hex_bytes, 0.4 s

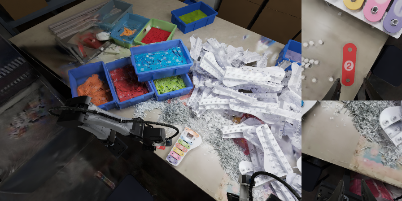R 329 677 -53, 10 92 38, 96 0 -27, 29. L 21 794 173, 33 94 -7, -16 -2 -99, 38. Camera 823, 0 87 50, 100 0 0

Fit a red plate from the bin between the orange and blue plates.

800800800800800800B267E07D18C97F88548CB97D
